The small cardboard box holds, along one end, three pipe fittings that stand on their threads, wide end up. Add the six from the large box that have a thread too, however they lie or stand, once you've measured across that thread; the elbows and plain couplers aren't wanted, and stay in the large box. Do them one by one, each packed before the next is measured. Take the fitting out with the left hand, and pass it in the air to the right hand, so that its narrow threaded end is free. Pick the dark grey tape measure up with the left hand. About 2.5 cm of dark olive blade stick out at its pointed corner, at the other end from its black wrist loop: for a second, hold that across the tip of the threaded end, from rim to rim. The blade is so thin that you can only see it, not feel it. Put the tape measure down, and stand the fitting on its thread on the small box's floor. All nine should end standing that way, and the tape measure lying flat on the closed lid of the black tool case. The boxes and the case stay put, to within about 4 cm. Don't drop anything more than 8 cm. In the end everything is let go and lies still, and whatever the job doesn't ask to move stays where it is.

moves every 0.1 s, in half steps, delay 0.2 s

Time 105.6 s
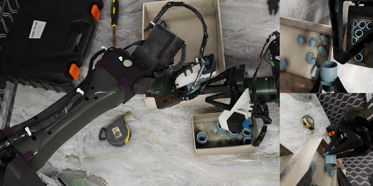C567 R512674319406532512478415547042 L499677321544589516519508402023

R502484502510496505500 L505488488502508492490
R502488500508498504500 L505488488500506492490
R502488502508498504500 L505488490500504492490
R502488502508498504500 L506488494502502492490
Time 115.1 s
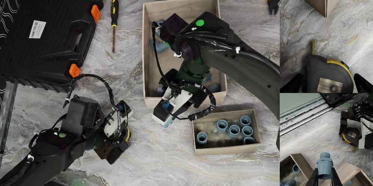C567 R491680308458580457420490559022 L451713304535589529564500423094

L502500500500502500460
L502500500500502500472
L500500500502500500481
L500500500502500500481
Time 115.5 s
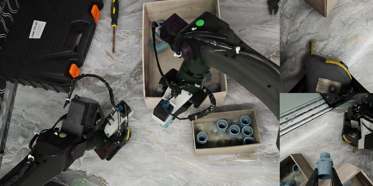C567 R491680308458580457420490559022 L451713304536589529564500423068

L500500500500500500481
L490482495509514514490
L482464491515528527490
L489444491537554548490
L502426498557576559490
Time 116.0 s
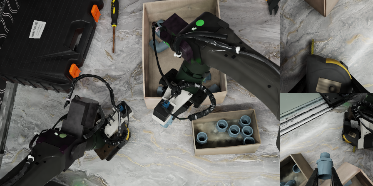C567 R491680308458580457420490559022 L450712302533590529561504421068

L522420499569594562490
L526424499573598564490
R488512493502500502490 L530434490569598562490
R473524483506502502490 L533436488567596559490
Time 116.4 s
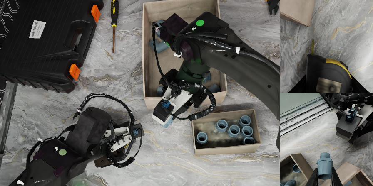C567 R491680308458580457420490559022 L454704299525587542514539409068

R473526475504502500490 L536440490559582547490
R475514477506502500490 L538442492550572537490
R482492493508504504490 L534444506535548524490
R490482505508506504490 L533440520525528511490
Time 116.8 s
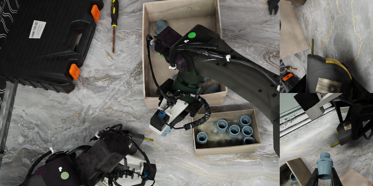C567 R488687302462580454418494557022 L461699293528582550458557429068

R496476508506506506490 L525446525518512501490
R498472508506506506490 L519456521514506497490
R498472506506504506490 L513464517512502495490
R498470506506504506490 L513466515510502493490
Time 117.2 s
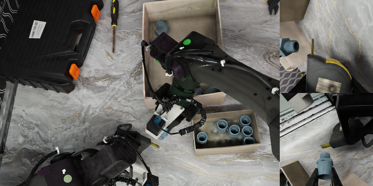C567 R487689302462581455419494558022 L463696293528581552445558439068

R498472506506504506490 L513466515510500493490
R500480504 L513466515510500491490
R500492504 L513468515508498492490
L509476512506498494490
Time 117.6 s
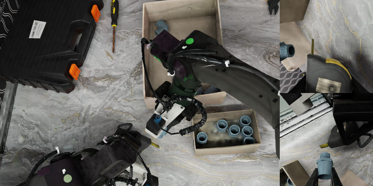C567 R486685303459581459420490559022 L464695294529580553445559441068

R502506502 L504486508
R502506500 L502494504
R502506500
R500504500
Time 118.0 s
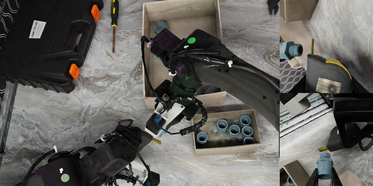C567 R486684303458581459420489559022 L465692295530578555446561442068

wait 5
L502494502498496498490
L502486506498492494490
L504484508498492494490
L504488508496494496490
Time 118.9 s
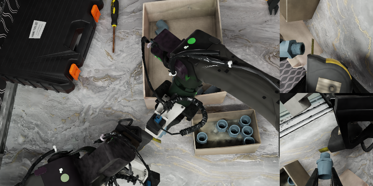C567 R487685303459581459420490559022 L465691296531577556448563442068

L500500502494496500490
L500506498494498502490
L500508494494500502490
L500508492
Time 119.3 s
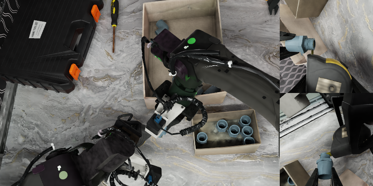C567 R487685303459581459420490559023 L466688298531576557451564441068

L500508492
L500508492
L500508492
L500506494
L500504496
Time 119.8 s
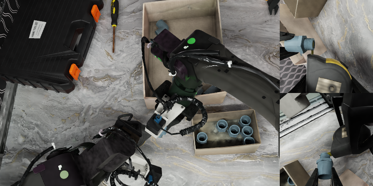C567 R487685303459581459420490559023 L466689298530577556450563440068

hold
hold
hold
hold
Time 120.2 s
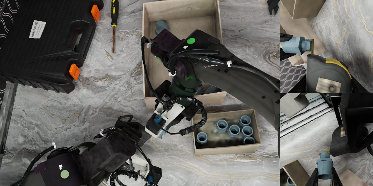C567 R486685303459581459420490559023 L466689297530578555450562439068

hold
hold
hold
hold
